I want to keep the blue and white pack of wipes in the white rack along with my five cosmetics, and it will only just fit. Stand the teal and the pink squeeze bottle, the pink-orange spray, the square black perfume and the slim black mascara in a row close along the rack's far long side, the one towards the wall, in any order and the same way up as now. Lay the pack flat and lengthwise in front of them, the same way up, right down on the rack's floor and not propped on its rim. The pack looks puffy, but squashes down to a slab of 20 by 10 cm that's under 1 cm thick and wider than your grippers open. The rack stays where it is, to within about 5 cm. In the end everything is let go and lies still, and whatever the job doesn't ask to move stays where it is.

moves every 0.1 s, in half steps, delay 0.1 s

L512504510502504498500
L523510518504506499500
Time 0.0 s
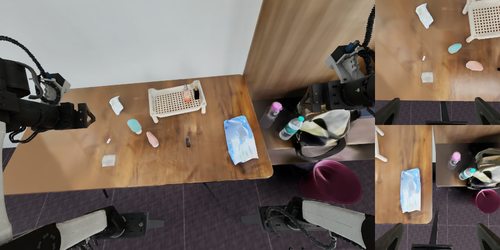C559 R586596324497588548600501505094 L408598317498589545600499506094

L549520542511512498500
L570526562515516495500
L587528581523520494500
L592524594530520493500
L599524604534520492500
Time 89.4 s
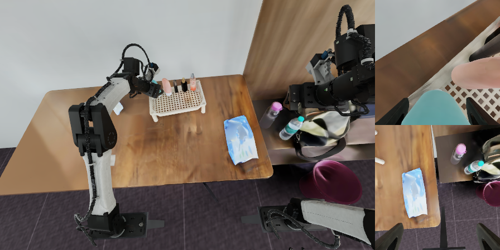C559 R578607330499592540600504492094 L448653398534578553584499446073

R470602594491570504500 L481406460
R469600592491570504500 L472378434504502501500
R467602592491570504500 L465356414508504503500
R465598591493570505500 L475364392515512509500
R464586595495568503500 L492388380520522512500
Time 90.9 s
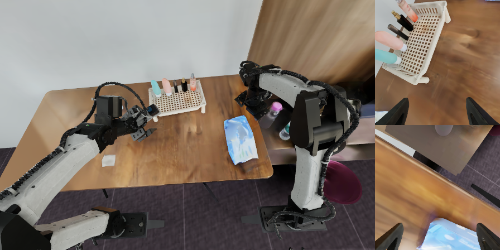C559 R561664360513599507556498417094 L454633334541570558544540420073

R501492496509502498500 L511476419533524522500
R500478502511502498500 L505482440525516519500
R500478500507500497500 L496490467514506513500
R501484492 L491496482508500510500
R502486488 L490500490504498509500
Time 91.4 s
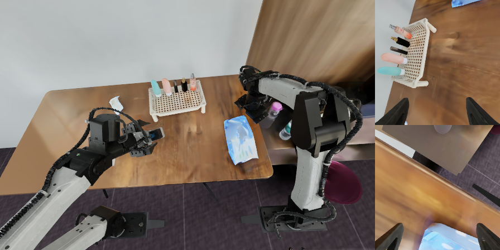C559 R561666360512599509556501417094 L458630321545564562527556422073

R502486488 L490500490503498507500
R502488490 L492498490
R504492491 L492498488
R506498491 L494498489
R506502491 L496498491
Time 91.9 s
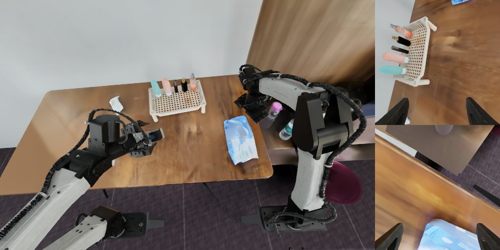C559 R560664359513599511556502417094 L457629320543564563526558423073

R505502493 L497502495
R503502492 L496504497
R503502494
R501502496
hold
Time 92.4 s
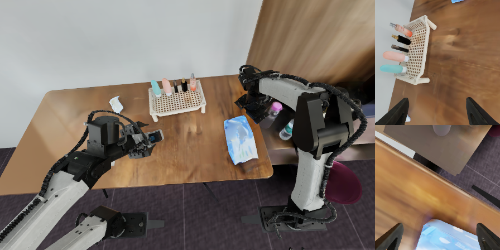C559 R561664359514599510556501417094 L456629319542565563526558423073

hold
hold
hold
R496508499 L510502502502502500495
R494512497 L520506504504506503495
R489524492 L544512506511514506500
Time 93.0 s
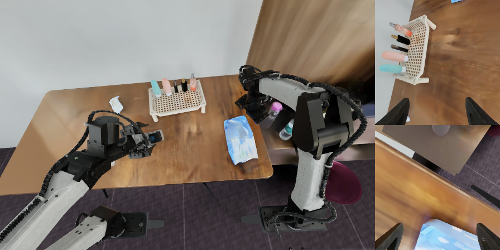C559 R561664358514599509556500417094 L457630319542565563525558423070

R481534490 L563516512517520509500
R479534494 L585522514524524513500
R478530500508500503500 L596520518530526512500
R479524502508502503500 L603514513535528510500
R479520502509502504500 L604508511539526507500
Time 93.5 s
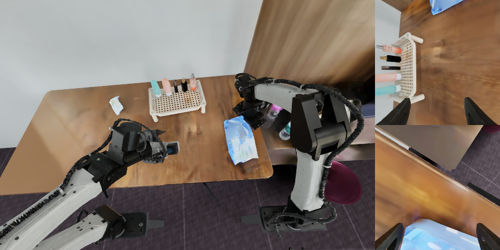C559 R558670353515599505556496417094 L471637316548566558506563423069

R477514502509502504500 L603504503540526505500
R476510498509500504500 L603502495540524503500
R477506494509500504500 L600500486541524499500
R476504489508500503500 L598498477539522497500
R473504483506496503500 L593498468540522495500
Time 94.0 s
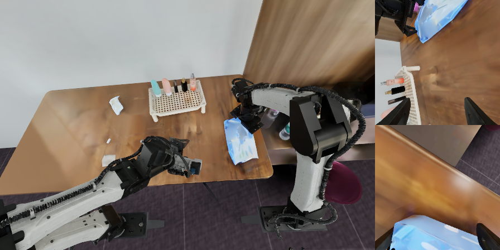C559 R556673350515599507556497417094 L491644309557560556484575436069

R471504478504494503500 L590494462538522493500
R468504466504488503500 L586494455538520491500
R464504455504482503500 L581492448536520490500
R458506443501478504500 L574492440535520488500
R450506438501474504500 L569488435533518486500
